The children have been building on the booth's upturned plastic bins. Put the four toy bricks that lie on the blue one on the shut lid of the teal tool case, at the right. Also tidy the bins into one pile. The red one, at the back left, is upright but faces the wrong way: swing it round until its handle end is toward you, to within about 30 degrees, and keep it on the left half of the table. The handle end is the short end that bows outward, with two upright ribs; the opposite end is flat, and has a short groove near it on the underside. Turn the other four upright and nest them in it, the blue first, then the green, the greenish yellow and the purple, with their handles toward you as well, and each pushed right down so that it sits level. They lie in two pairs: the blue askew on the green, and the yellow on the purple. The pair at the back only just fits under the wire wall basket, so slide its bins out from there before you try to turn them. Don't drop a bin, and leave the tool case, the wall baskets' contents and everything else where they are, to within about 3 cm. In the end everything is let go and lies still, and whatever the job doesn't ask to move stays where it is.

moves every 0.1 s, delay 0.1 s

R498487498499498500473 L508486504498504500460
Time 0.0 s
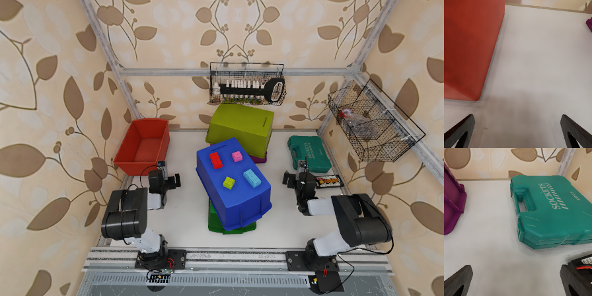C550 R593701380520541589598494481095 L429707382498554584600494506095

R496475495498496500473 L517471507495507499460
R493449491497492500486 L519443519492509500472
R490430490496489499500 L519422529489511502492
R485424485491486499500 L506430540483508505500
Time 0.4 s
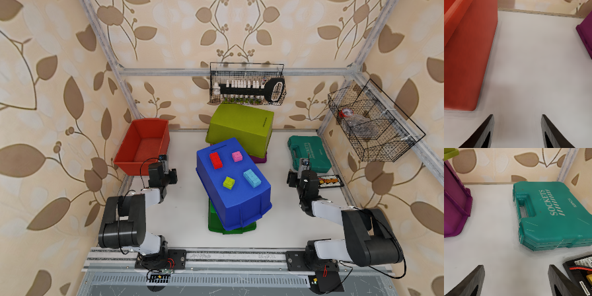C550 R591690378516540590599494485069 L432696388502556583600494501050

R482433477485484498500 L495452542476505507500
R475447469480482497500 L482492546471502508500
R470456463477481497500 L473520548469499509500
R461460457478480497500 L468532543471498509500
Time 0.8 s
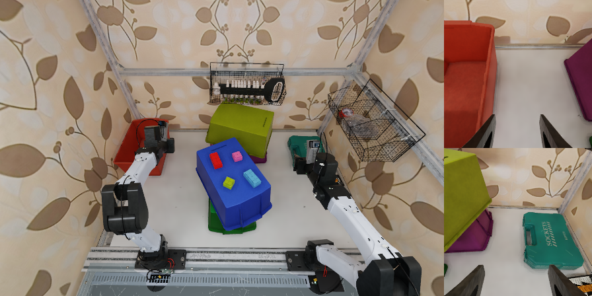C550 R586659376504540592600493499069 L431672410503563577600500496048

R453458453479479498500 L462527539476496509500
R444465449481479498500 L466518526482497508500
R441471448482480498500 L471512516486497507500
R437489450482483498500 L482510502489498505500
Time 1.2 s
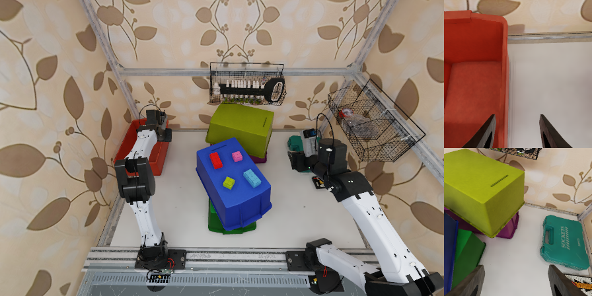C550 R569639364482551584597493524069 L422679427496577563600507499048

R440500454483487498500 L490508496492499503500
R442507459485491498500 L494507493494500502500
R444505464488494498500 L495504496496500501500
R451503471491496499500 L495502498
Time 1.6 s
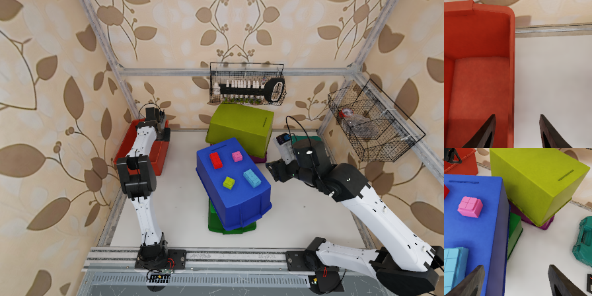C550 R543636349464563569587497548069 L420681427494581558600509499048

R456501476493497499500 L494501500
R471502484494500499500 L495501500
R480502488496501498500 L496502500
R493501494498503498500 L499502500
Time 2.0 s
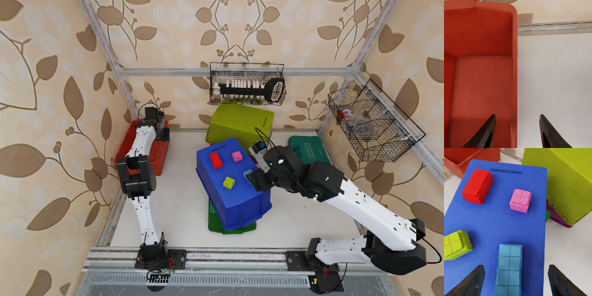C550 R526639341460570559582499557069 L418681426493582557600509499048

R501498498499503499500
R505495501500504500500
R505493502501503501500
R504493502501503501500
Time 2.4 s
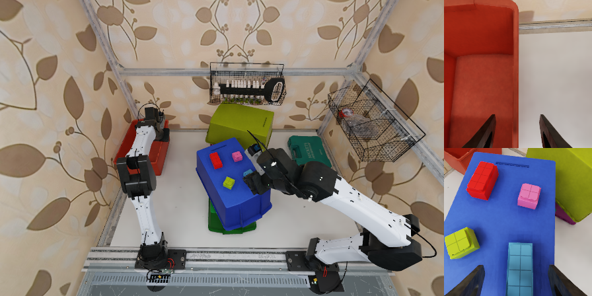C550 R525640339461572558582499557069 L418682426493582556600510499048

R504494503501503501500
R503495502
R502497502
hold
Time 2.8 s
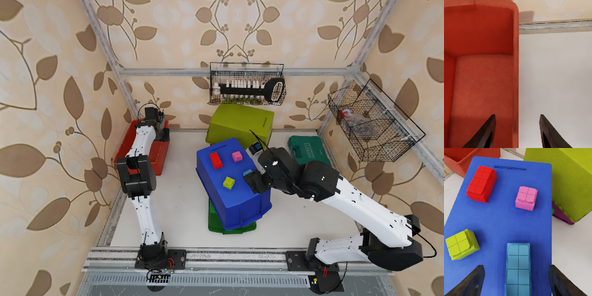C550 R525639340461571559583500555069 L418681426493582556600510499048

hold
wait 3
R499505500 L500503500
R499510501 L500507500
R498518502 L499515500
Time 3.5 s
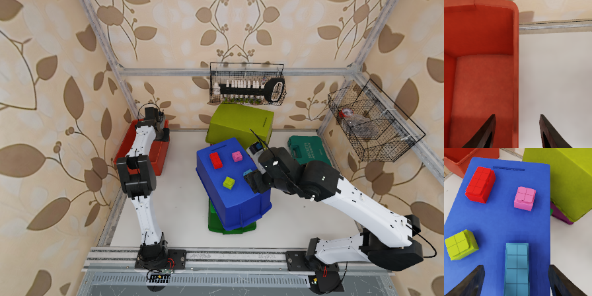C550 R525639340462571559584500555069 L418681426493582556600510499048

R498525503 L498524500
R498520503 L498531498
R497513503502499503500 L497531498
R496503503503499504500 L497525500
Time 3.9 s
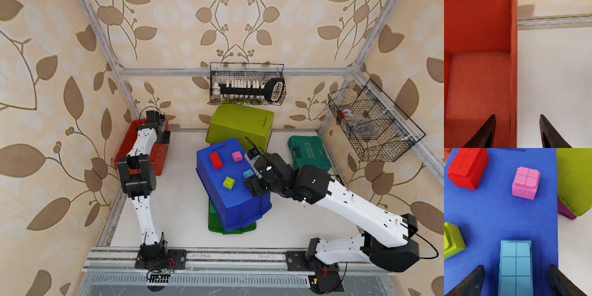C550 R526647340465574558584498554069 L418687426493583556600509499048

R496499502503499504500 L496520501
R498499501502499503500 L496512501
L496510500
L497510498
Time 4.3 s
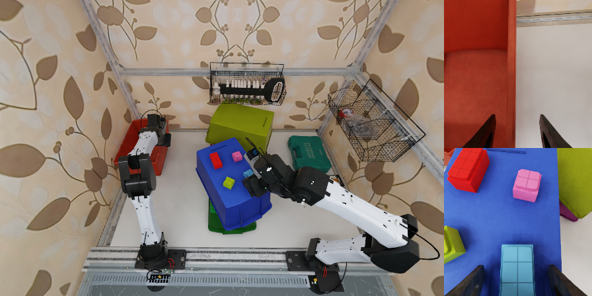C550 R525648341463572559584499554069 L418691427493582557600510499048

L498510497
L498511496
L498511496
L499509496
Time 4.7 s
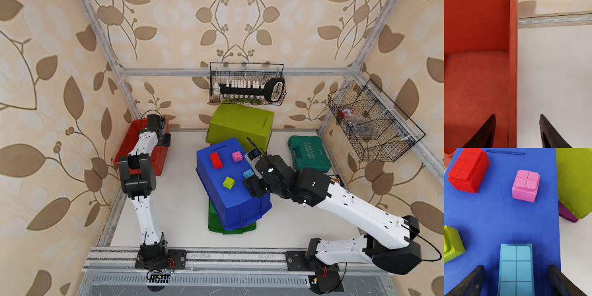C550 R525647341462571560584499554069 L417692427492582557600510499048

L499504499
R499501499
hold
hold
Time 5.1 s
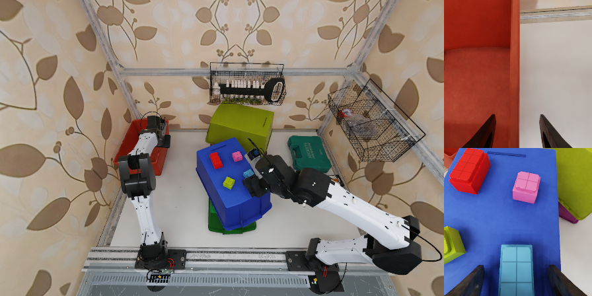C550 R525647341462570560584499555069 L417693426492582557599510499048

hold
R500501499500500500460 L501501499500500500460
R500501499500500499460 L501501499500500500460
R500501499500500499460 L501500500500500500472
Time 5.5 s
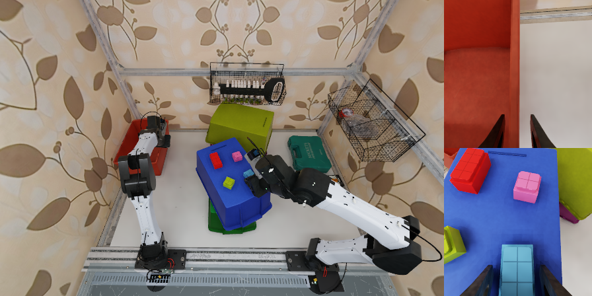C550 R525647341461571560584500555041 L417693426492582557599511500019

R500500500500500500469 L503503498499501499491
R501500500500500500470 L503503498498500498492
R500500500500500500470 L503503498499500498493
R500500500500500500470 L503503498499500498493
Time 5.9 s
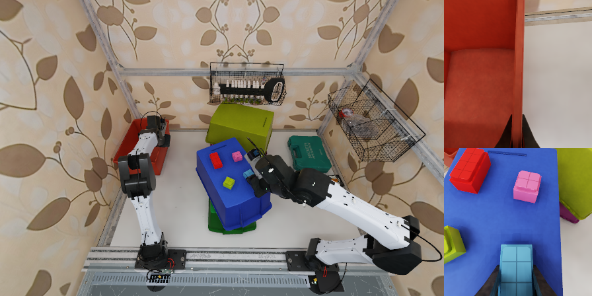C550 R525648341462571559584499555031 L416692427490581558599513499008

R501486501 L503503498
R503472502 L503503498
R521464520500507500490 L509498497
R541467538500513499490 L514493496498500497493
R561487553498518497490 L519488492498503497493
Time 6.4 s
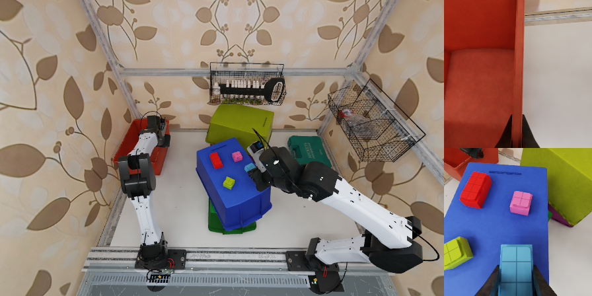C550 R528638345462568563586501551031 L416692427490581558599513499008

R567501557496518496490 L520483487498505497493
R566508559496517496490 L527480480498510497493
R562506561497516498490 L534476473498516497493
R558508562498515499490 L542476464499524497493
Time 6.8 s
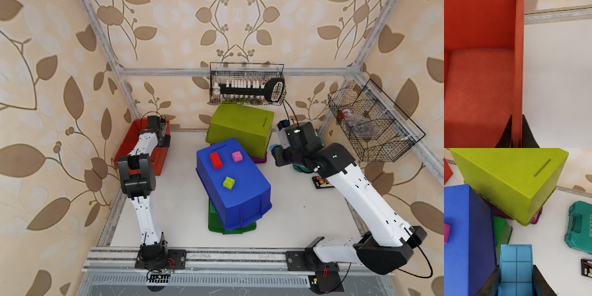C550 R553637365483570569597499525031 L417692425492582557599512496008

R557508565500515501490 L545476461500529497493
R556515567502514501490 L543477460501533497493
R555520569503514501490 L541477463502535497493
R553527569504513501490 L536477465503536496493
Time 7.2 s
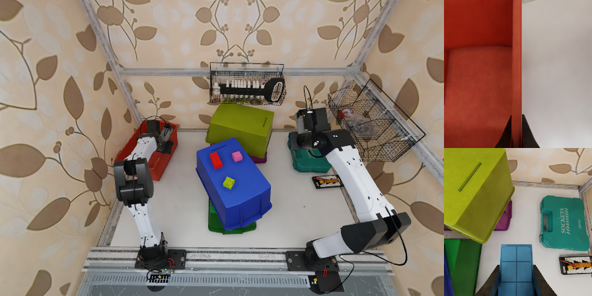C550 R576643384499574568600498503031 L425692414505584554596512474008

R552531570505513501490 L531477465503536496493
R551537570506513501490 L525478465503537495493
R550541569506513501490 L519478464503536495493
R549546569506512501490 L513479465503537495493
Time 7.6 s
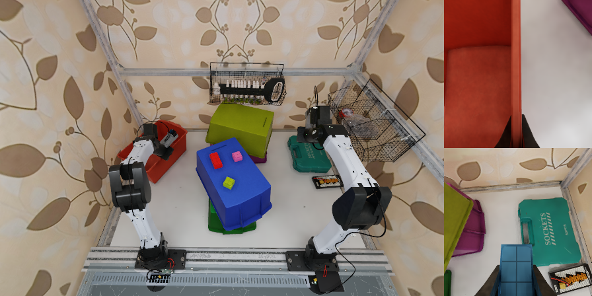C550 R594658403511575566599498486031 L430691405521585548583510445008

R549548568507512501490 L511479464503537495493
R550548568507513500490 L507479465503538494493
R550547567508513500490 L504478466502538493493
R545544560508512500490 L501479470502538493493
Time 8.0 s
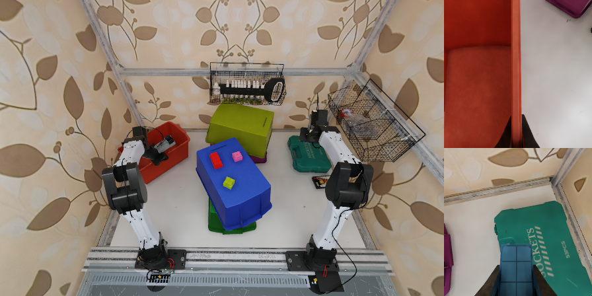C550 R610679422519575563596498473031 L426690396535585539563509423008

R540545551507511499490 L498481474503538493493
R527540536506508499490 L500483476503534493493
R518536526505506499490 L502482477503531493493
R511529518505504500490 L504481478502525493493
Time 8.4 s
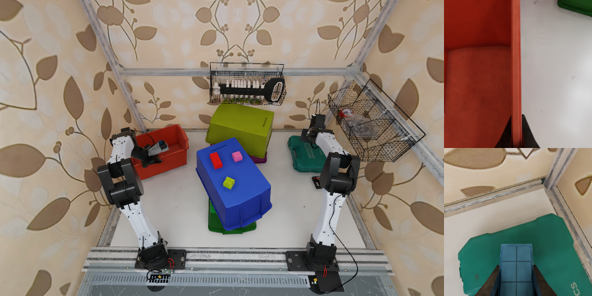C550 R622696435525574563594498465031 L419690391546585526537508407008

R508525515505503500490 L505481480502521492493
R506519510503503500490 L506485483501514492493
R504517506 L506489485501509492493
R503515503 L508494489501505492493
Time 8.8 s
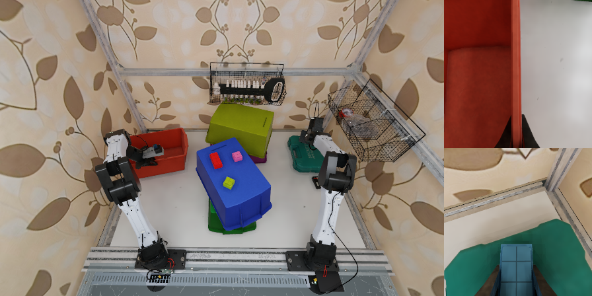C550 R623700438526571565593499464031 L416690387550585518520509402008

R503513502 L509498491501503492493
R503514502 L511501492500502492493
R504514501 L513503493499501492493
R503513501 L514500492497500492493
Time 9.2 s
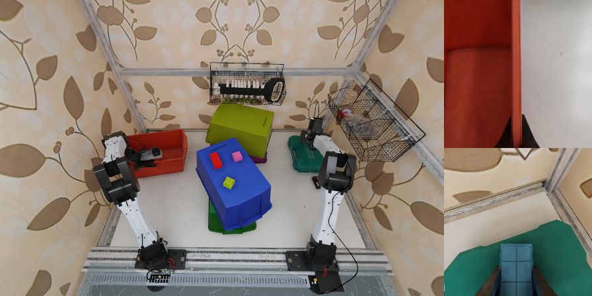C550 R623701439526571566593500463031 L414692387551584519516513402008

R502509500 L514498491496499493493
R501502500 L514498491496500493493
L514498491496500493493
L513498491495500494493
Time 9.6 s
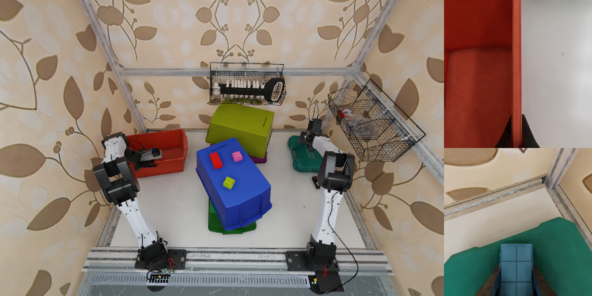C550 R623703439527571565592500462031 L414692387552583520516513402008

L514498491495500494493
L512498490495500494493
L511498490495499494493
L510498491495499495493
L509498491495499495493
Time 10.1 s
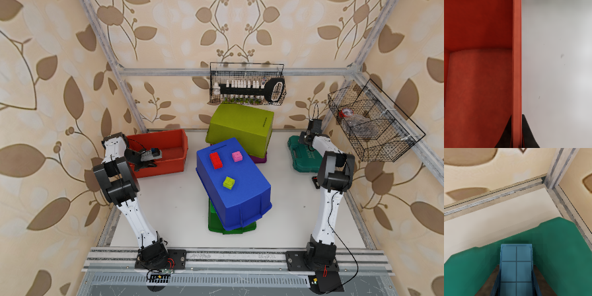C550 R623703439527571565592500462031 L414692386553582520516513402008

L508498492496499496493
L508498492496499496493
L508498493496499496493
L507498495496499496493
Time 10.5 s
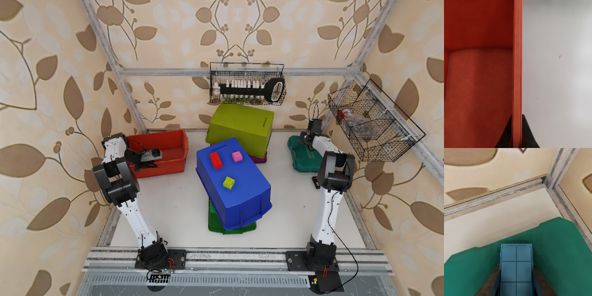C550 R623703439527571565592500462031 L415692386554582520516513402008

L506498495496499496493
L506498495496499497493
L506498496497499497493
L505498496497499497493
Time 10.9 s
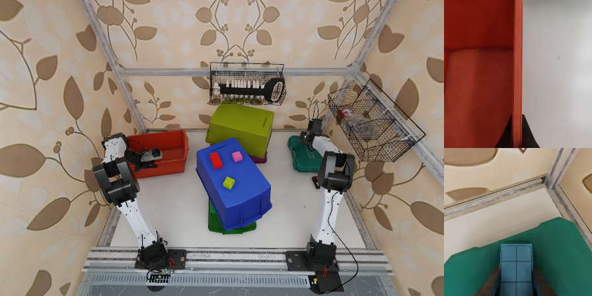C550 R623703439527571565592500462031 L415692385554582519516512402008

L505498496497499497493
L505498496497499497493
L505498496497499497493
L504499496497500498493
L503499496497500498493
L503500496497500499493
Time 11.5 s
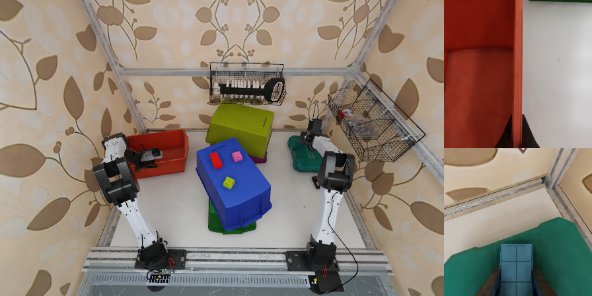C550 R623703439527571565592500462031 L416692385555581519517511402008

L502501496
L501502496
L501502496
L500502496
L501502496
L500502496
L500501496
L501501496
L501501496
R500501500500500500537 L500501496498501500540
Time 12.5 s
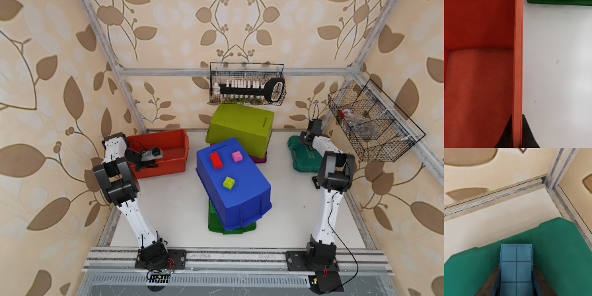C550 R623703439527571565592500462031 L416691385556581519518511402008

R500500500500499500537 L500502496498501500540
R500500500500499500531 L496501501502501502540
R498499501 L485498512510501507516
R497499501 L483498515512502509509
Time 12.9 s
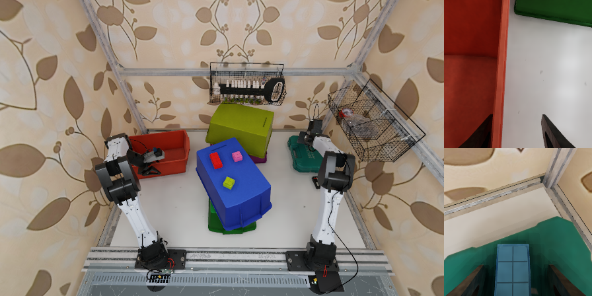C550 R624703439528571565592500461067 L421692381562578509519497402056

R497499501 L484498515512502509500
R498499501 L485498515511502508500
L486498514511502508500
L487497513510501507500
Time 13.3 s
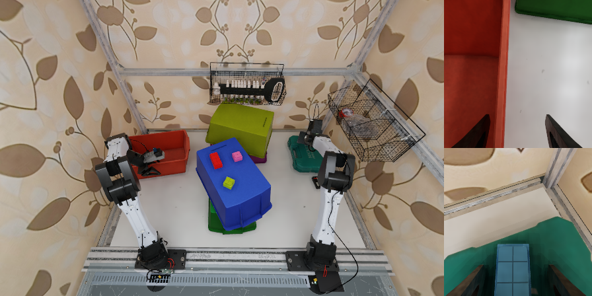C550 R624703439528571565592499461067 L421693381561578511518500402061

R498485497 L490483511508500506500
R496471494501500499500 L494468507505500504500
R482455480500496499500 L502450511503493502500
R469439467500491499500 L510439512501487500500
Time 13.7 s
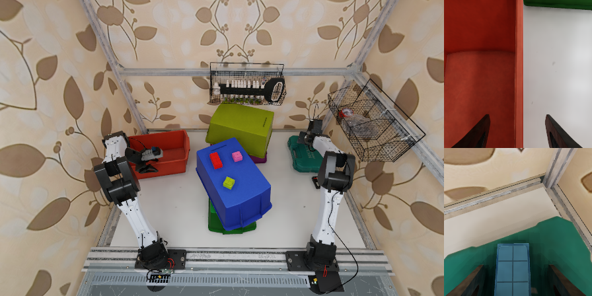C550 R624703438527572564592499462067 L417689386556581517517509402061

R451431457502484499500 L523451525500474500500
R440428456505479500500 L533467539500463501500
R434437455505477500500 L540483555501453501500
R434448454504476501500 L537493567502446502500
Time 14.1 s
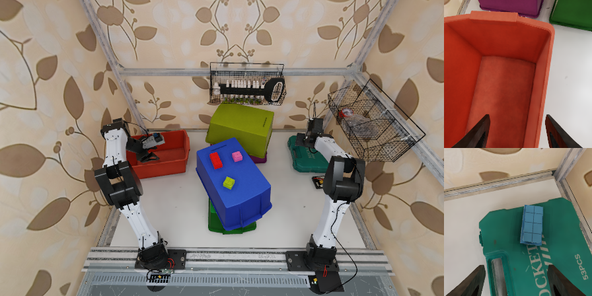C550 R610690423518574564597498476067 L422674393546583532537515408061

R434455452503476501500 L528498576502436501500
R434457450503476501500 L522500580504429499500
R434453449503476502500 L520504578505424496500
R434451448504476502500 L518510578507421494500
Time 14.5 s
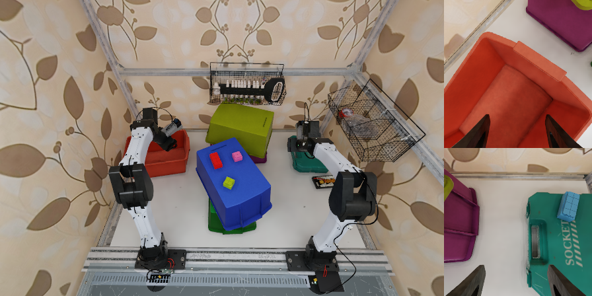C550 R589679407500575566600499501067 L437673411520585549576518438061

R435451447504476503500 L514517569508423493500
R435453444504476503500 L511522556508427493500
R436454443504477503500 L504523536506440494500
R436454442504477504500 L499523521504451496500
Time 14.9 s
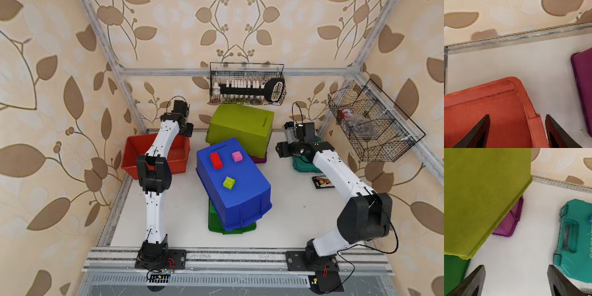C550 R568666392481572566596500527067 L447676433488581557599517498061

R438453441504477504500 L494521505500466498500
R439452441504478505500 L493517498499478500500
R440450441505478505500 L492517492497487501500
R441446442506478506500 L495515494497492501500
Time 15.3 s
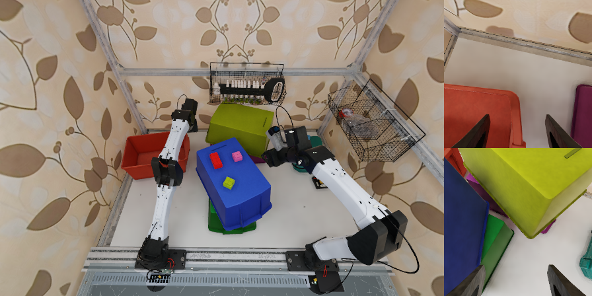C550 R546656374463571560586501551067 L448678437474580554595513527061

R444450441505478506500 L498510498499494501500
R446455441504479505500 L500497503503496500500
R444462439501478505500 L500498504503497501500
R446466440500479503500 L499506503
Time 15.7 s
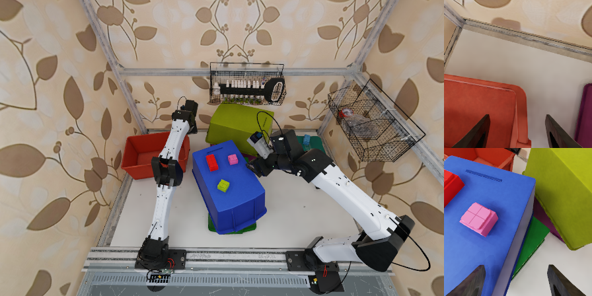C550 R525645356446568550569500573067 L447680435471581551594514532061

R454475450500482501500 L500510502
R459485457499484499500 L500510502
R472496469498489496500 L501509502
R481498477499492496500 L501505501
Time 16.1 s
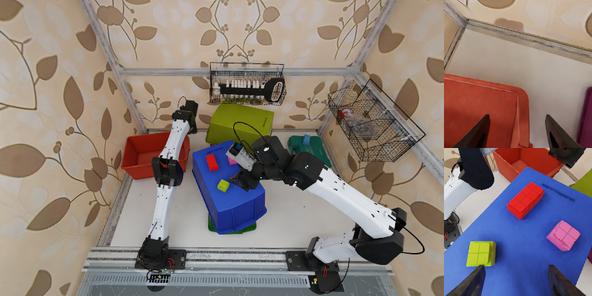C550 R508640339437569535549501587067 L446681436469580551593515533061

R492495488500497498500
R499490495 L501498501
R502486500503501502500
R501484501503501503500
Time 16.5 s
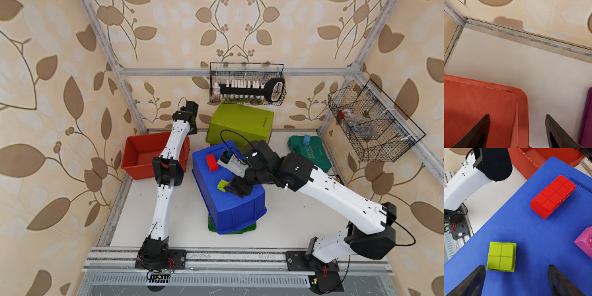C550 R505643335439574529544501590067 L446682436469581551593515533061

R501485501503501503500
R501485501503501504500 L501502499
R500487500503501503500 L501502499
R500491500502501502500 L501502499
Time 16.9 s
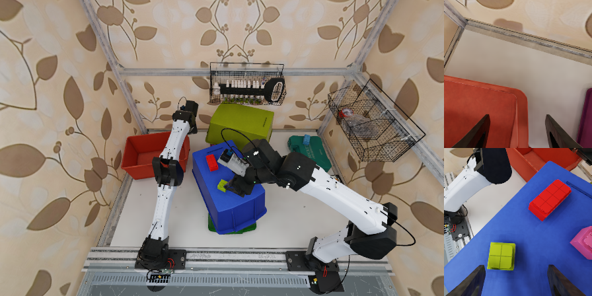C550 R505641335438573530544501590067 L446681436469580551593515534061

R500492499502501503500
R501494499
R501497499
R500498499
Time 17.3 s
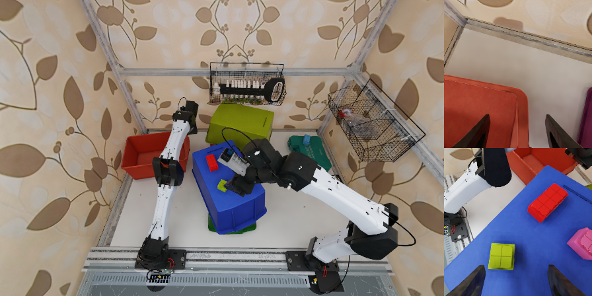C550 R505639335437572531544499590067 L446682436469581550593515533061

R500500500
R499503500
R499504500
R500503500
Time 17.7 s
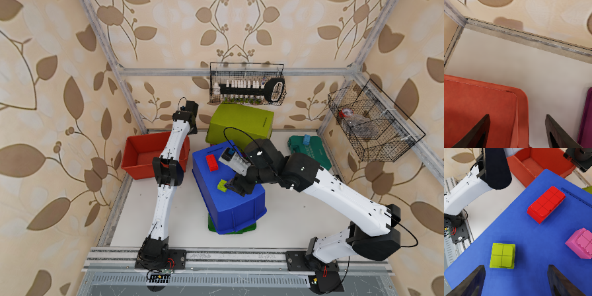C550 R505638335436570532544499590067 L446682436469581550593515533061

R500501500
hold
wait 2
R494500497499501500500 L499505501
R488500493499503500500 L499511501
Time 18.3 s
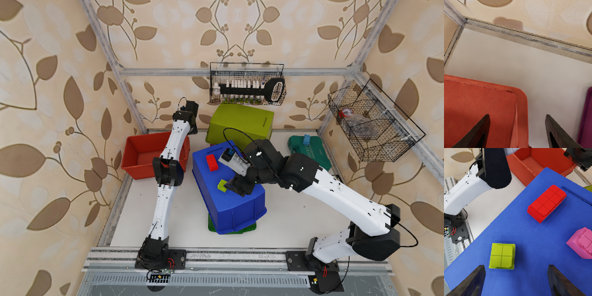C550 R505639335437571532545500589067 L446682436469581550593515533061

R485500492500504499500 L498520502
R485499495500505499500 L497512504504501499500
R489504502500505499500 L497494509510501498500
R493510506500504499500 L497491510510500497500
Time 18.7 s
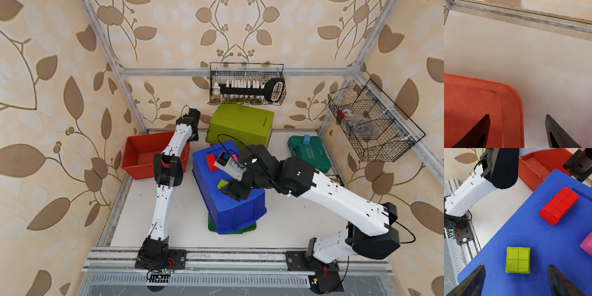C550 R501639331437571532546500589067 L446695435468583545593519531061

R494518508500503499500 L498491509508500497500
R493526507 L498493507505500498500
R493524506 L497494502503500498500
R494516506 L497494500
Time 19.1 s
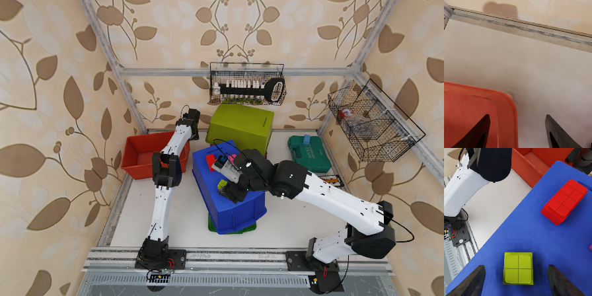C550 R500645332439572533548500588067 L447694437469581550594516531061

R495505506502501502500 L496494500
R496500505502501502500 L496495499
R499500503 L496495499
R500500502 L496495498
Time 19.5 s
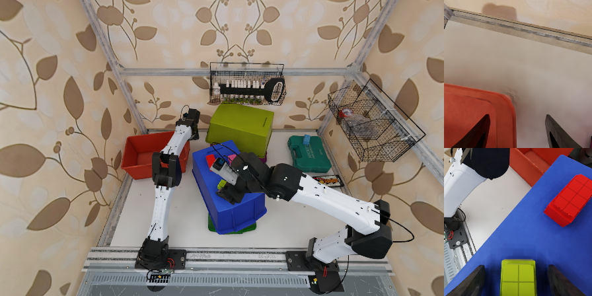C550 R498648333438571533548500588067 L447694437470581551594515531061

R501500502 L496495498
L496495498
L497496499
L498496499
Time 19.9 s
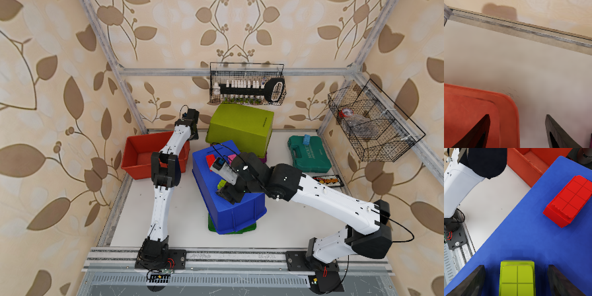C550 R498648333439571534548500588067 L446694437471581551594514531061

L500496499
L500496499
L500496499
L500496500
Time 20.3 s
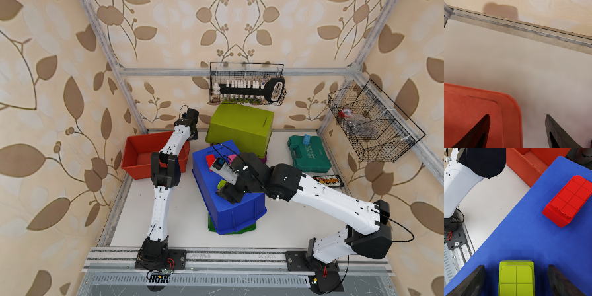C550 R498648333439571534548499587067 L446694437471581551594514531061

L500496500
L500495501
L500495501
L500496502
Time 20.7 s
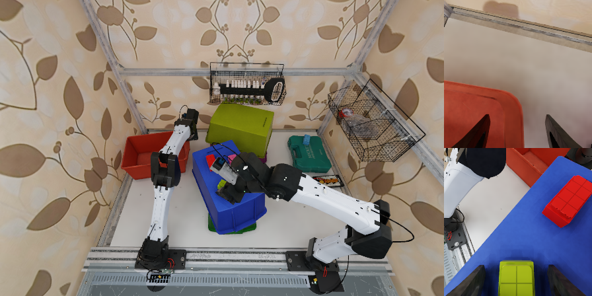C550 R498648333439571534548499587067 L446694436471581550594515531061

L500496502
L500496502
L501497502
L500498502
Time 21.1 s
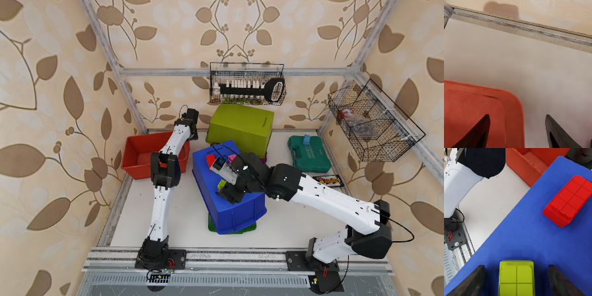C550 R498648333439571534548499587067 L446693436471581550594514531061

L501498502
L501498502
R500500500500500500460 L501498502501500500460
R500501500500500500460 L501498502501500500460
R500500500500500500460 L501499502501500500460
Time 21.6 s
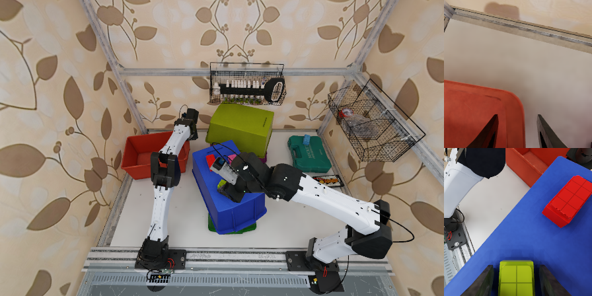C550 R498648333439571534548499587040 L446693437470581550594515532033

R500500500500500500469 L501500501501500500478
R500501500500500500470 L503501501500500499490
R500500500500500500470 L505502502501500497491
L504502502501500497491
